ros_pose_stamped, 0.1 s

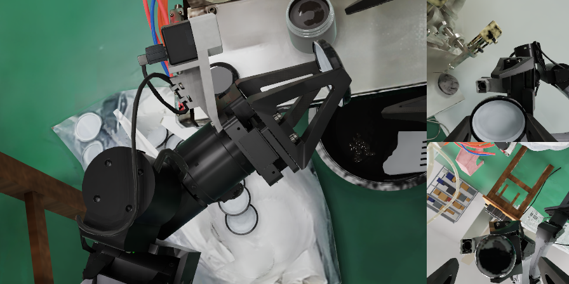R 221 -85 554, 23 89 -40, -82 -5 -57, 90. L 220 -35 557, 31 -95 9, -60 -13 79, 59. Camera 18 -5 1013, 36 15 -92, -24 -94 -25
right_pose: {position: {x: 0.2209, y: -0.0850, z: 0.5541}, orientation: {x: -0.703, y: 0.453, z: 0.173, w: 0.521}}
right_gripper: {position: 0.0903}
left_pose: {position: {x: 0.2200, y: -0.0346, z: 0.5575}, orientation: {x: 0.666, y: -0.113, z: 0.346, w: 0.651}}
left_gripper: {position: 0.0585}

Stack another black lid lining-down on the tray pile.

right_pose: {position: {x: 0.2218, y: -0.0708, z: 0.5573}, orientation: {x: -0.713, y: 0.444, z: 0.160, w: 0.519}}
right_gripper: {position: 0.0905}
left_pose: {position: {x: 0.2201, y: -0.0348, z: 0.5553}, orientation: {x: 0.669, y: -0.112, z: 0.342, w: 0.650}}
left_gripper: {position: 0.0516}
